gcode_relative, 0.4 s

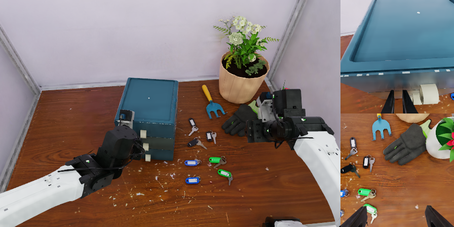R 301 -320 174, 58 0 -81, -2 -100 -1, 71. L 318 90 174, 86 -18 -48, -22 -98 -2, 13. Camera -115 4 776, 65 -6 -76, -9 -100 0

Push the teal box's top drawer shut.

T1 G91 G1 X0.1 Y-0.3 Z0.1 A-0.1 B0.2 C0.4 S71.5
T2 G91 G1 X-34.9 Y3.4 Z1.2 A0.1 B0.2 C0.0 S14.0
